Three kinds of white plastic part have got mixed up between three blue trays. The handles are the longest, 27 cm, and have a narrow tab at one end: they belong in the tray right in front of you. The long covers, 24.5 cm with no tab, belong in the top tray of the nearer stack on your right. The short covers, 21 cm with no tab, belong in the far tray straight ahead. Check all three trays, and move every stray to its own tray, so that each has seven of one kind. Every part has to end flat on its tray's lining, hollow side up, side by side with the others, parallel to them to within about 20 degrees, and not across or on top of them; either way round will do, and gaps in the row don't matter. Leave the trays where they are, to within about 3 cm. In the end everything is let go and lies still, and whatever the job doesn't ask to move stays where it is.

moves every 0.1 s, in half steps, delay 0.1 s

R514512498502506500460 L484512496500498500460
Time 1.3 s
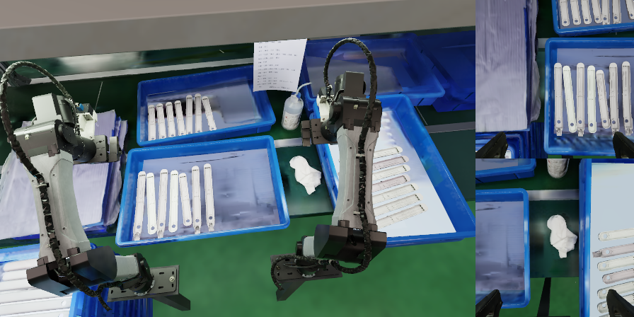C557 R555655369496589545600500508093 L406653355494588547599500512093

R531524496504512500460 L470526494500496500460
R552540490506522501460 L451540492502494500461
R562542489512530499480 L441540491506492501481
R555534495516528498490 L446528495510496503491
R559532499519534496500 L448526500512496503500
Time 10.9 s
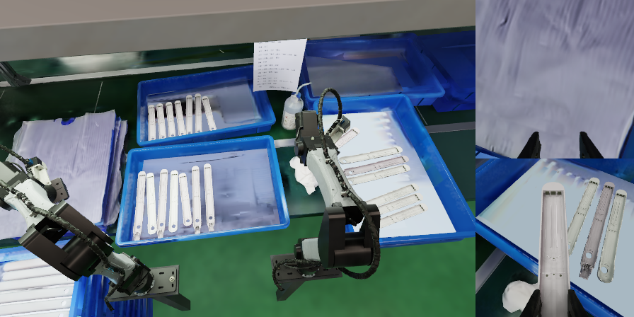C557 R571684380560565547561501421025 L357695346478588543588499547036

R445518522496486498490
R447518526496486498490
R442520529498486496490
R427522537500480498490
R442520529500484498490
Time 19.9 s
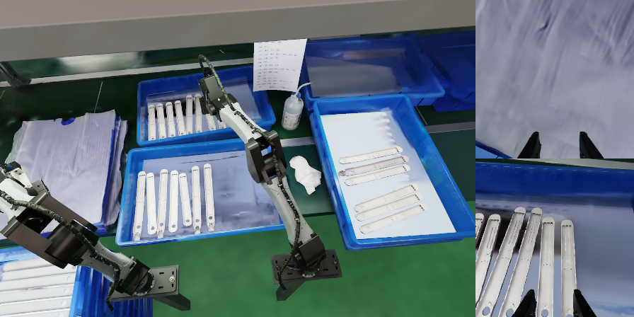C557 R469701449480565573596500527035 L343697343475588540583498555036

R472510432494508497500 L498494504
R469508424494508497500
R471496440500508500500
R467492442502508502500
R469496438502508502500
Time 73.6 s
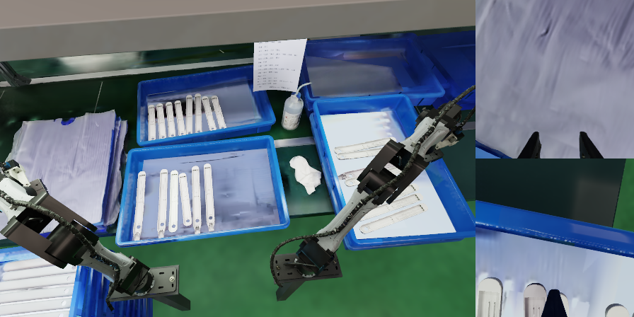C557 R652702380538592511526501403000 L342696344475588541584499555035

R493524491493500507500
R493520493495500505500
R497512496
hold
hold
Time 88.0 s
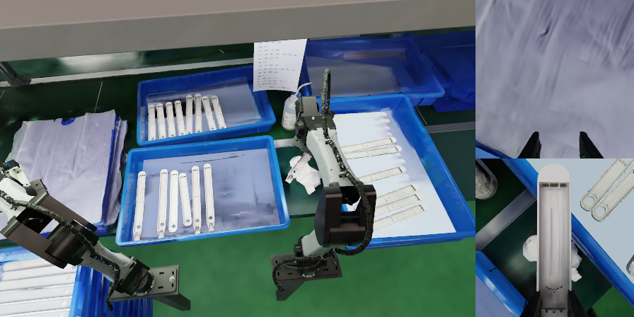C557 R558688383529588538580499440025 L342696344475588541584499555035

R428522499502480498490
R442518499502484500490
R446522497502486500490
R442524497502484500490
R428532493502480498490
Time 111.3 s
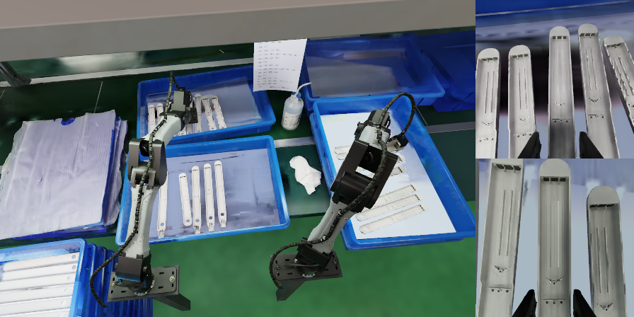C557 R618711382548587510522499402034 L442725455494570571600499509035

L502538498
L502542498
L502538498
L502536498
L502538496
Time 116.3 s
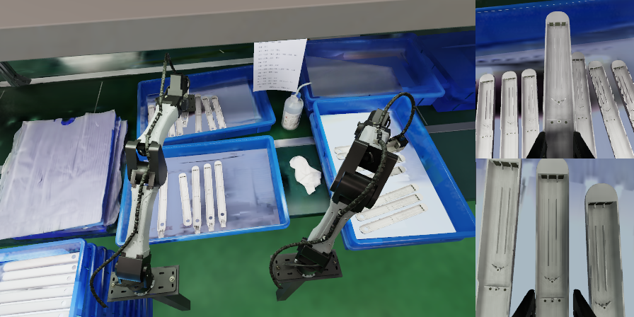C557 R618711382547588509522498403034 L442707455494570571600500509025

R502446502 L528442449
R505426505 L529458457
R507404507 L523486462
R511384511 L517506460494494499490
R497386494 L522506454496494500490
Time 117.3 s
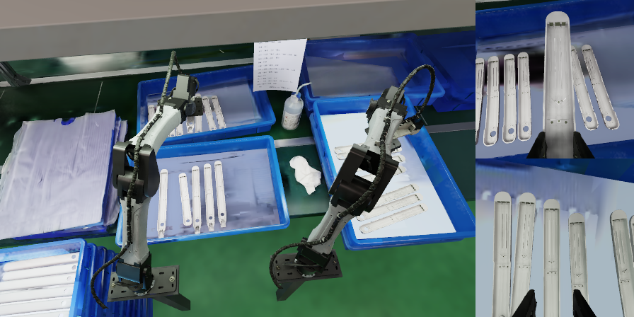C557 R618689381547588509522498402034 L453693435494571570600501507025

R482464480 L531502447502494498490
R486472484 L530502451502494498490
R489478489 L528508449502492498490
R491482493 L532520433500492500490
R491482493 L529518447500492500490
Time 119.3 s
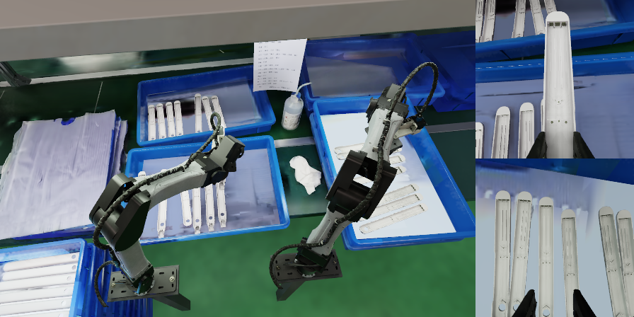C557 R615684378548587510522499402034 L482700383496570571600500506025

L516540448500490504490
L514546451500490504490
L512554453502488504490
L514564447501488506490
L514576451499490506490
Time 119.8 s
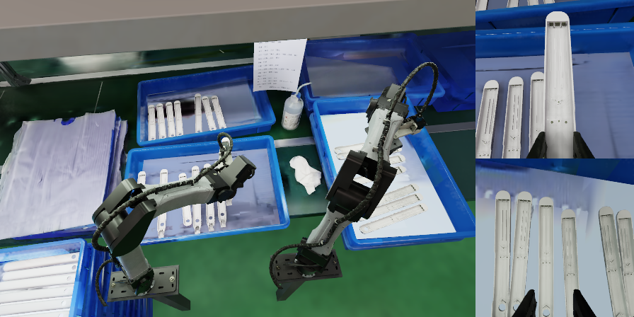C557 R615684378548587510522499402034 L488707372496570572600498507025

L509584461499490508490
L495578477497490510490
L489578489497490512490
L489572495499492510490
L488574497499492512490
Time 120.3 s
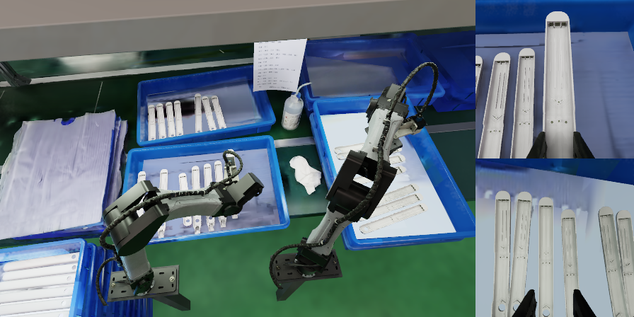C557 R615684378548587510522499402034 L492715365497569572600496508025

L485574492498494514490
L487564494498494514490
L485552494499494512490
L484548496497494512490
L483552494496494514490
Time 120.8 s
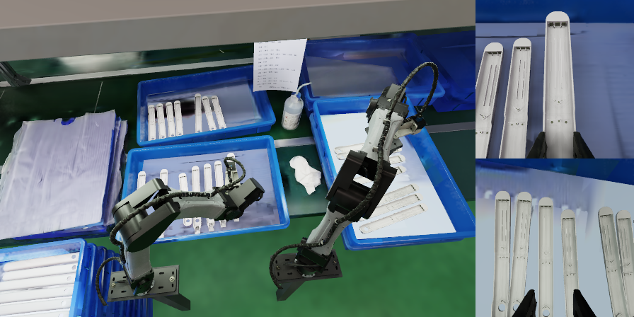C557 R615684378548587510522499402034 L493721365496569573599496509025

L481558494496496516490
L479562493496496516490
L479554491496496516490
L481548494496496516490
L483544494496496516490
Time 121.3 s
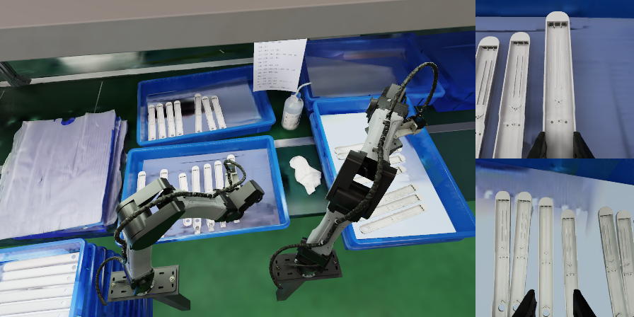C557 R615684378548587510522499402034 L493724365497568573599495509025

L481544494496496516490
L479544491494496515490
L479540491494496515490
L479542491494496515490
L479542491494496515490
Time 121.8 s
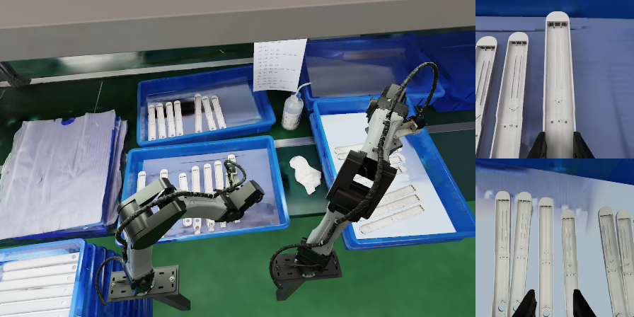C557 R616684378548587510522499402034 L493724366497568573599495509025

L481536492494496515490
L485522494497498512490
L490508497499498506490
hold
hold
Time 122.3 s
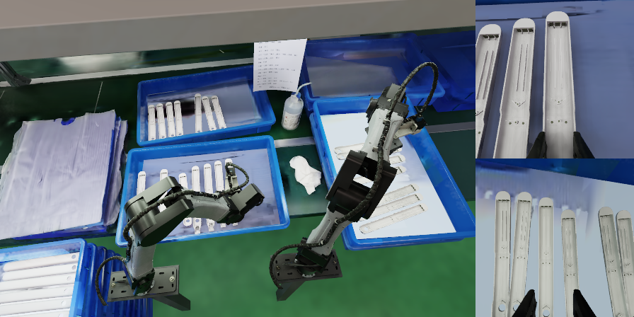C557 R616684378548587510522499402034 L491729365491569571599501511025

hold
hold
hold
L502500500500500500514
L500500498500500500511
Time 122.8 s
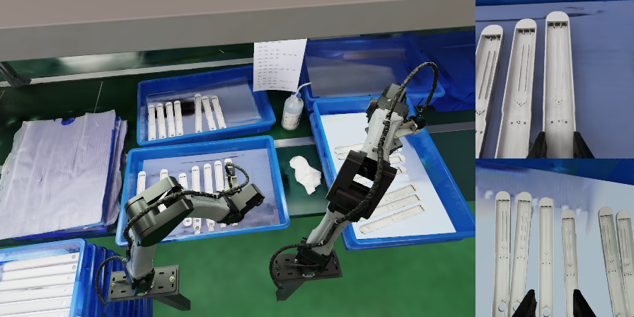C557 R616684378548587510522499402034 L490729365491569572599502511026

L500500500500500500507
hold
hold
hold
L500484500
L500468500
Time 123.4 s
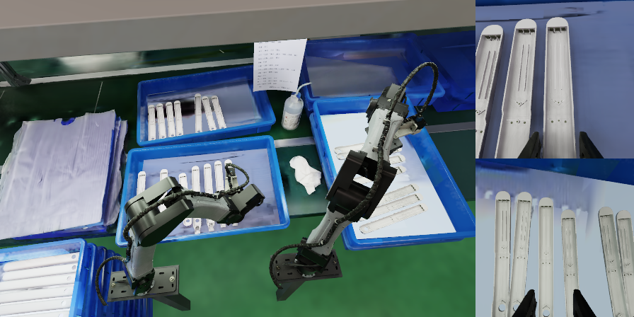C557 R616684378548587510522499402034 L490729364490569572599502511035

L502452500
L506436503
L486406502503500494500
L462384497503498492500
L436394494503496494500
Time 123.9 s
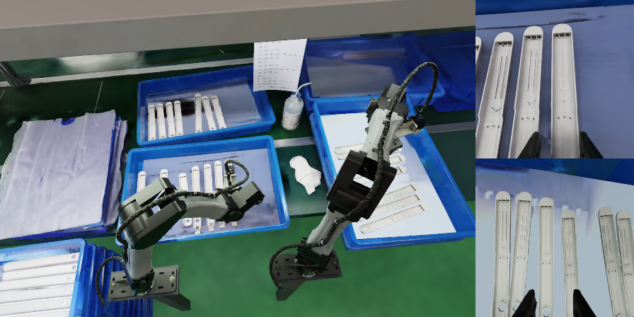C557 R616684378548587510522499402034 L489723363489570571599504511035

L419422490
L431468488
L429492485493500505500
L429496485496500502500
L417490484
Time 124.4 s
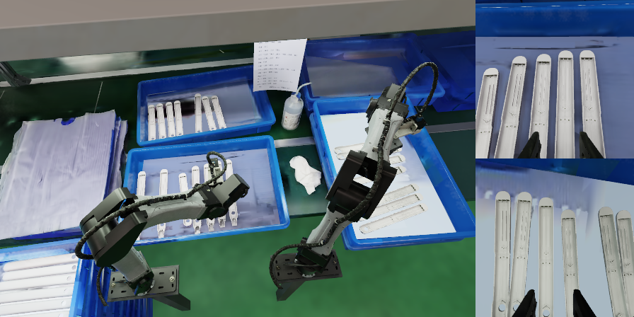C557 R616684378548587510522499402034 L476711362487569571599503515035

L419488488501498494500
L427492491501500492500
L450498496501502492500
L458510497501504494500
L466514500503504492500
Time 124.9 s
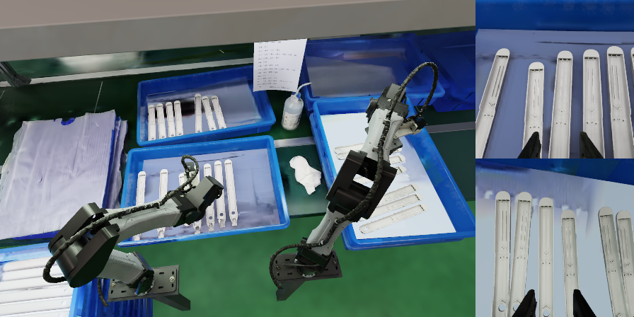C557 R616684378548587510522499402034 L458712359482570569598505520035

L468514500503504492500
L477512503503504490500
L491508507505506489500
L495508507505506489500
L499506508505506489500
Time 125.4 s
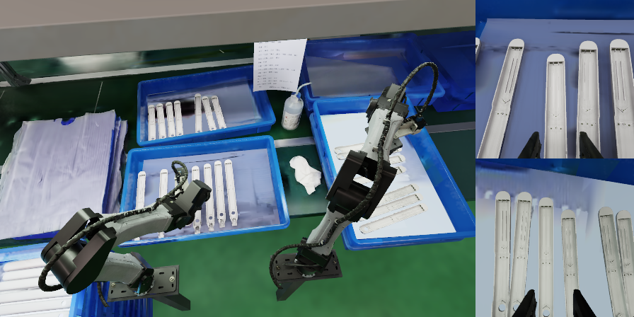C557 R616684378548587510522499402034 L450718357480571568597507522035

L501500510507506489500
L505498511507506489500
L505500509507506491500
L507500509505504491500
L507504509505504491500
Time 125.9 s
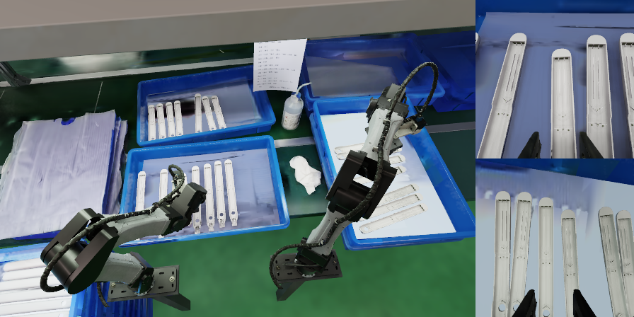C557 R616684378548587510522499402034 L448721356481570569598505521035

L507502509505504493500
L507502507503504492500
L507500507501504494500
L509496507501504494500
L507498505501504494500
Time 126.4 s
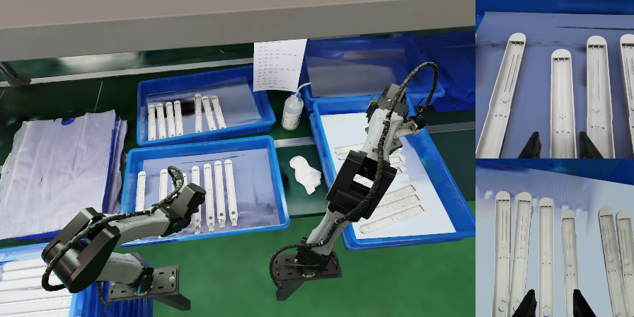C557 R616684378548587510522499402034 L448722357482570570598504521035

L507496507501504494500
L507496505503504494500
L505496505
L506496503
hold
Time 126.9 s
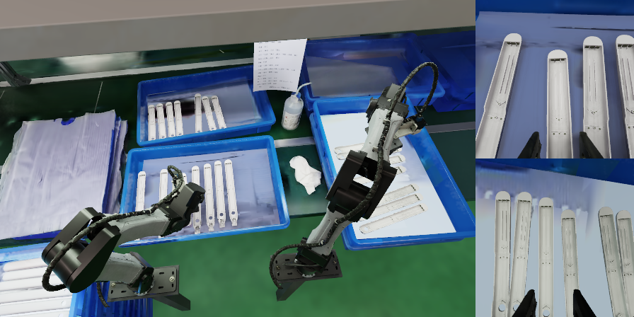C557 R616684378548587510522499402034 L448722358484570570598502520035

hold
hold
hold
L495512495
L491524493
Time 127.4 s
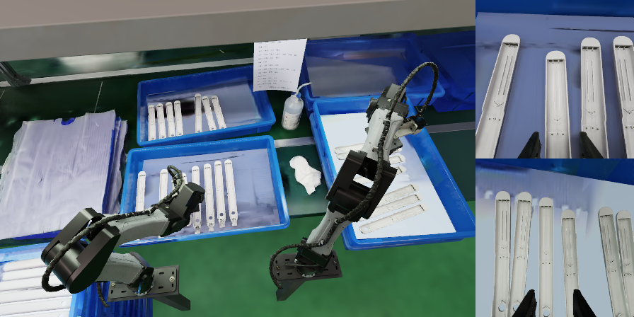C557 R616684378548587510522499402034 L449722358485569570598501519035

L491538493
L496544500
L502544504
L505536507
L504526502
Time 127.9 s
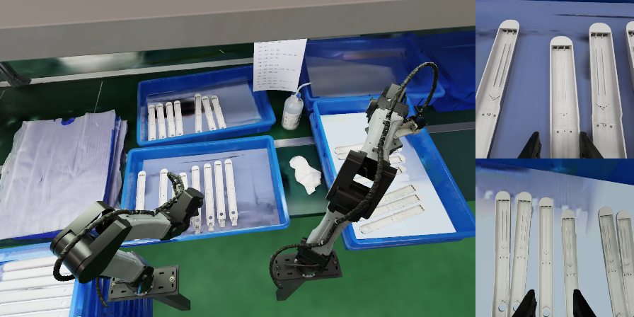C557 R616684378548587510522499402034 L448728357485569571598501520035

L500518498
L502506502
L502506500
L500508498
L498508498
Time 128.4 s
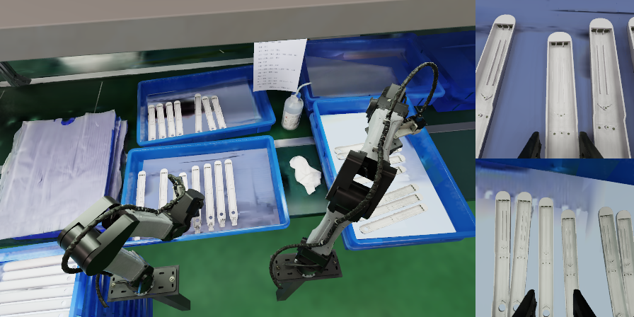C557 R616684378548587510522499402034 L448730357486569571598500520035

L498508498496498502479
L498506498498498502479
L500504498498498500489
L500504498498498502490
L500504498498498502490
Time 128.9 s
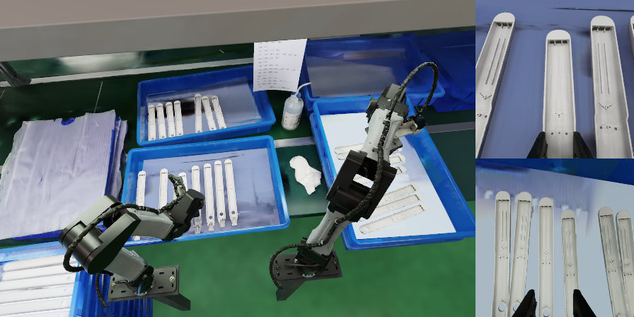C557 R616684378548587510522499402034 L448730357485569571598501520025

L498504498498498502490
L496484498
L496464498
L497438496
L500418498
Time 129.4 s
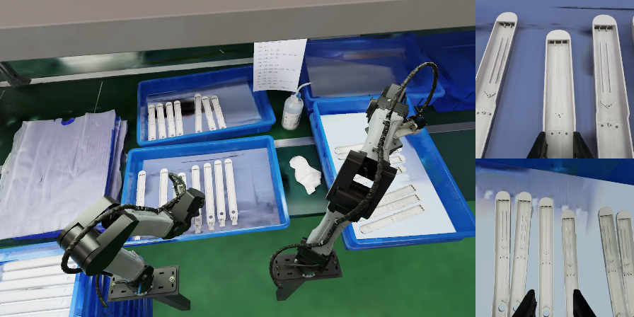C557 R616684378548587510522499402034 L447729357484570569598502521025

L504434502
L500462500
L497488496
L498490500
L503484506
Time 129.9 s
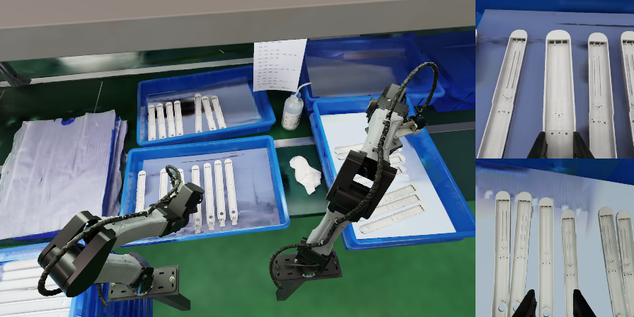C557 R616684378548587510522499402034 L447722356483571568598503521025

L505482509506500497490
L507482509506500497490
L507482509506500497490
L505486509506500497490
L502492504
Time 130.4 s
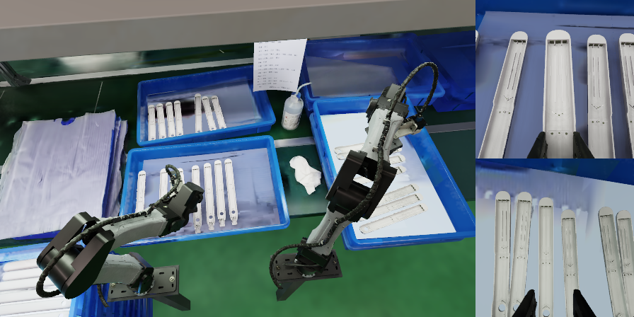C557 R616684378548587510522499402034 L447720356483571569598502521025

L502496502
hold
hold
hold
hold
hold
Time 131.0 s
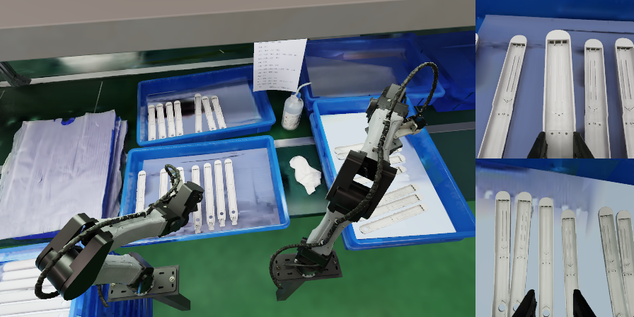C557 R616684378548587510522499402034 L448719357484570570598501521025

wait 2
L498502498
L496488514
L494474530
L494448568
L494430600498504500490
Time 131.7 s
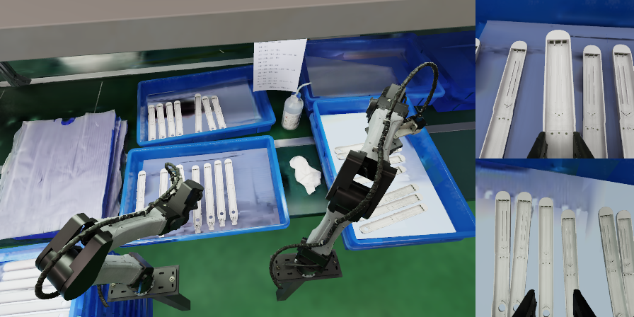C557 R616684378548587510522499402034 L447717360483568571598501522025

L496440602494508501490
L498464586488512503490
L500482568485514504490
L501500540485514504490
L502498547488512503490
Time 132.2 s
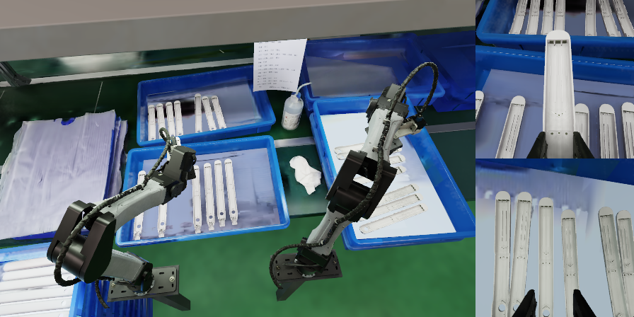C557 R616684378548587510522499402034 L446703380483566573597499523025

L501498559488510503490
L499492576490508501490
L496496584492510499490
L496504582492510499490
L496510586490510499490
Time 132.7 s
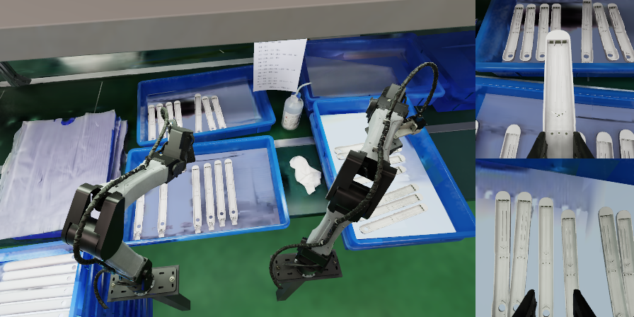C557 R616684378548587510522499402034 L445699394484567572598500522025

L500512564490510499490
L500512566492510499490
L500514568492510499490
L496516586492510499490
L496518568492508497490
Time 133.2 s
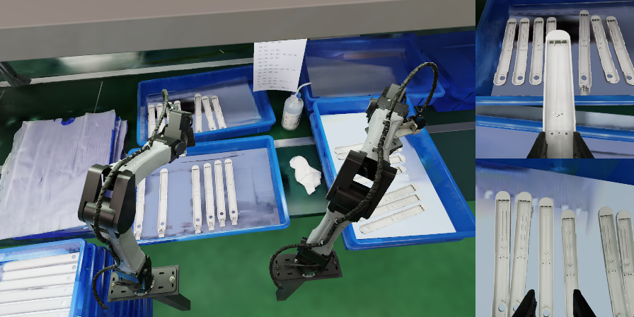C557 R616684378548587510522499402034 L444698409485568572598501520025

L496520566492508497490
L498520568492508499490
L496520586492510499490
L494522566492508499490
L492532564490508499490
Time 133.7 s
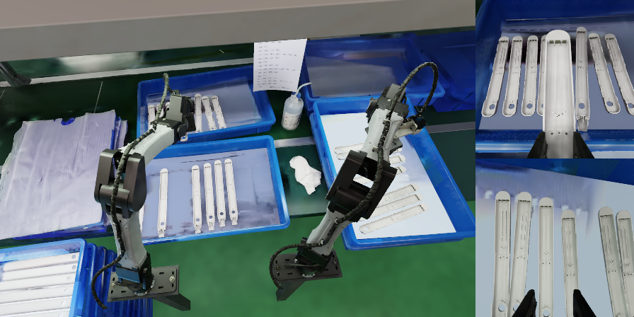C557 R616684378548587510522499402034 L444698425486567573598501518025

L494538566490508499490
L494540582492508497490
L493542562490508497490
L491552557490508497490
L493558562490508499490
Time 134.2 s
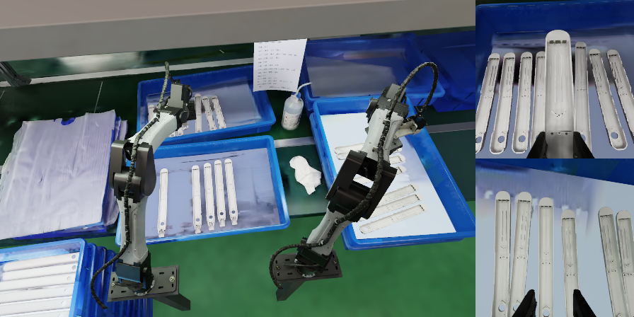C557 R616684378548587510522499402034 L443701440487567573598501517025

L496556564492508497490
L495570556490508499490
L493574539488508499490
L494570535490506497490
L493556521490506497490
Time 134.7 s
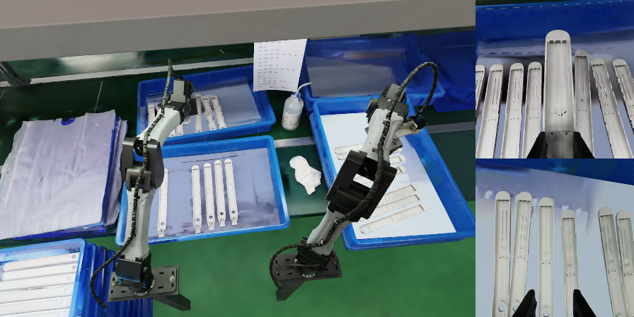C557 R616684378548587510522499402034 L443708451488568573599501516025

L494552513492506497490
L493550509492506497490
L495548511494506497490
L494550513496506498490
L495548511496504498490
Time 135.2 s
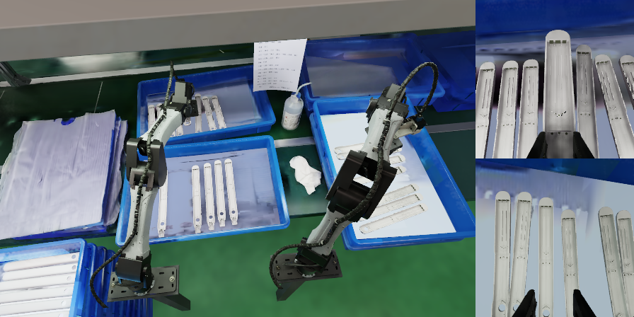C557 R616684378548587510522499402034 L442713453488569571599502515025

L494544513498504496490
L494538513498504496490
L494536513498504496490
L494534513498504496490
L495530511500504496490
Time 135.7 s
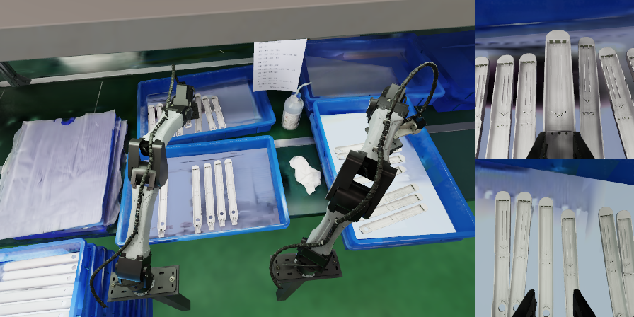C557 R616684378548587510522499402034 L442717454488570570599502515025

L493526511500504496490
L493524509500504496490
L493528507498504496490
L493530505497504496490
L493530505497504496490
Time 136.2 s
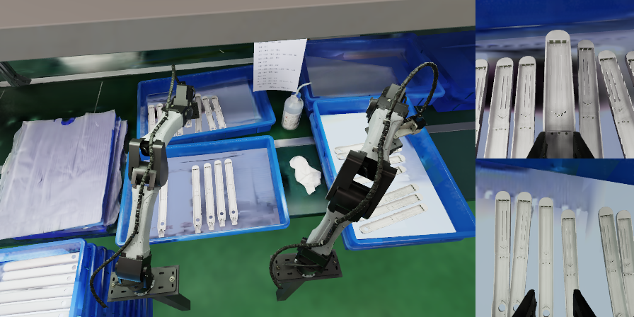C557 R616684378548587510522499402034 L443717455488569571599502515025

L494528503496504498490
L498520502
L504506502
L506494503
L504492502
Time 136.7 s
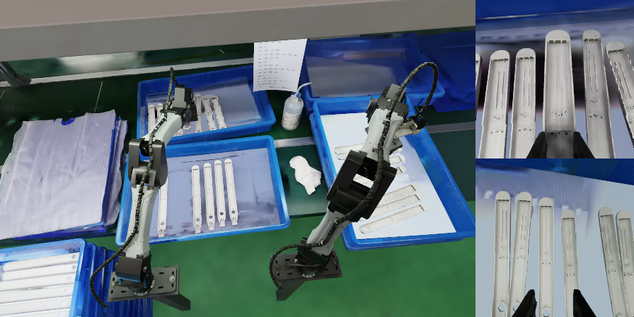C557 R616684378548587510522499402034 L441722455490571570599501514025

L504494502
L502494502
L502494502
L502496500
hold
hold
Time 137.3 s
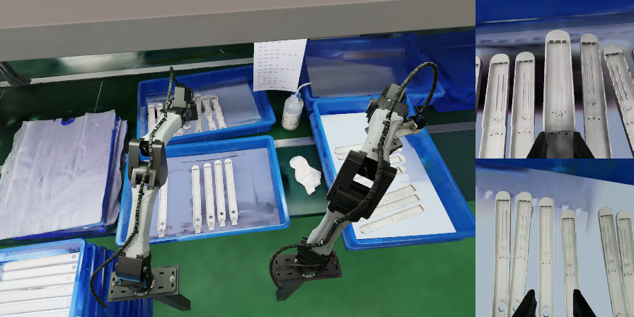C557 R616684378548587510522499402034 L441721455490570570599500513025

hold
L500512498
L500524498
L500534498
L500544496
L499550494
L497548492
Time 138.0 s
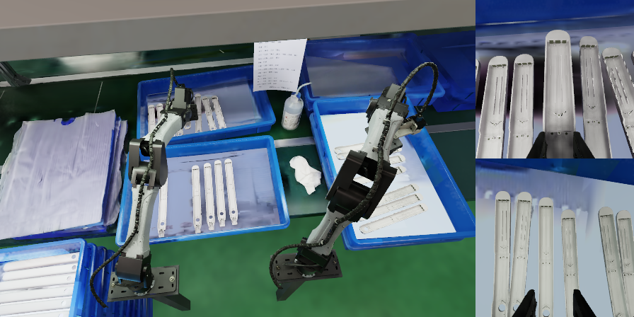C557 R616684378548587510522499402034 L441722456491569572599500513025

L497544492
L497538494
L499536494
L499538494
L499534492
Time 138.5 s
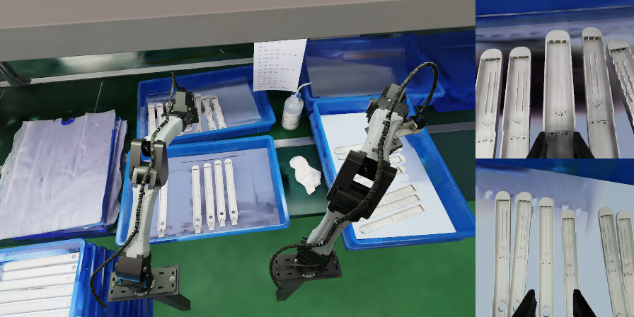C557 R616684378548587510522499402034 L441726456491569572599500513025

L497530492
L497526490
L497524492
L497524490
L497518492
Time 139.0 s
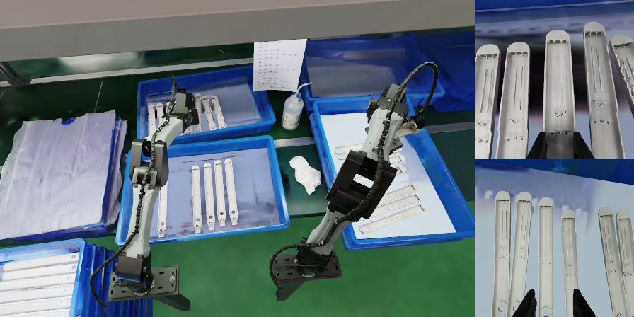C557 R616684378548587510522499402034 L441728456491569571599500513025

L499514494
L498506498
hold
hold
L500502500500500500514
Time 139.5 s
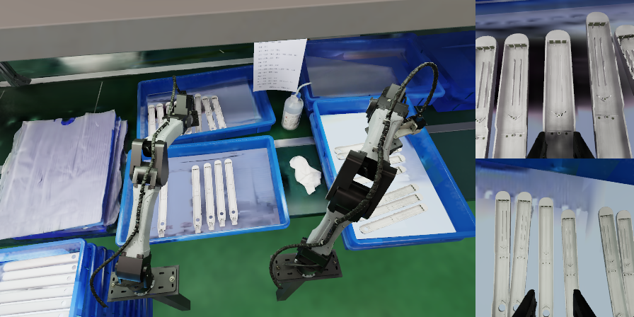C557 R616684378548587510522499402034 L441730455490570570599500513025

L500502500500500500511
L500502500500500500507
hold
L498504498
L498504498
L500492498
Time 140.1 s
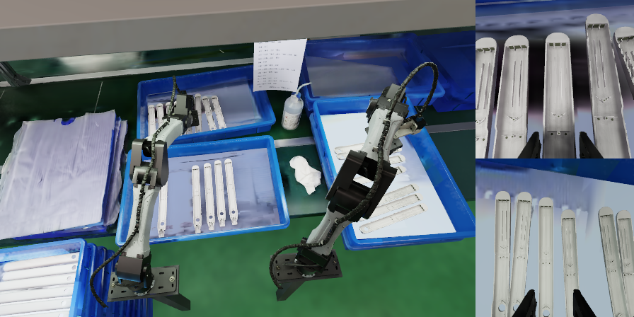C557 R616684378548587510522499402034 L441730455490570571599500513035

L500480498
L500468500
L500458500
L500446500
L502434504
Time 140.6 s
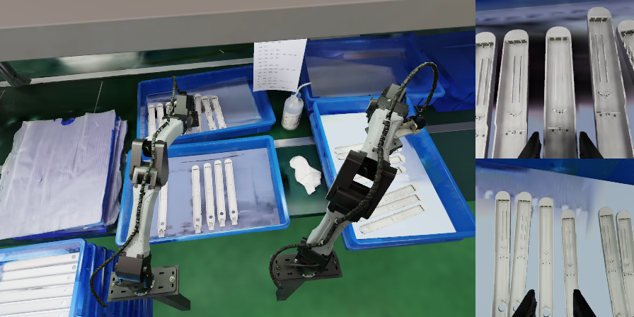C557 R616684378548587510522499402034 L441730454490572569599501513035

L525416509506502499500
L546398516512506499500
L550412518514506500505
L549444510510506499505
L536470502506504501500
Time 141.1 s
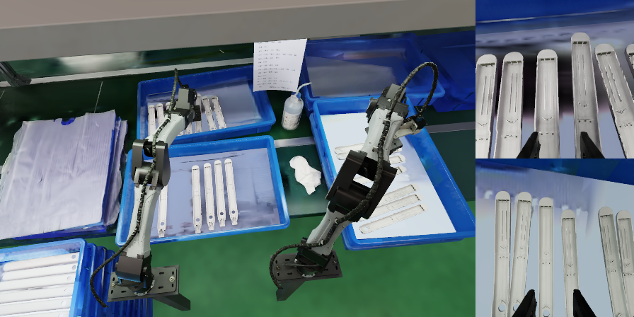C557 R616684378548587510522499402034 L446722456492569572599500511038

L522478505
L513480508
L515484508506500499500
L515486508
L515490506
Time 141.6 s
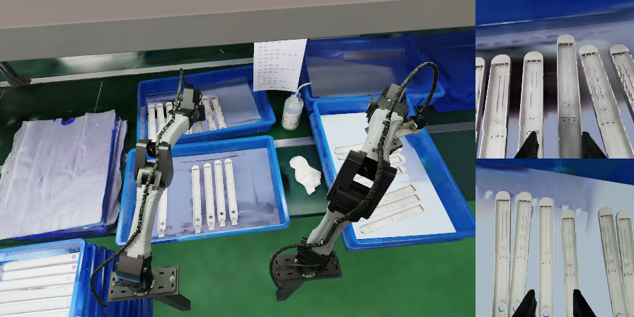C557 R616684378548587510522499402034 L449722456492568573600501510040

L513496506
L509494505
L507492505
L507490505
L508490503
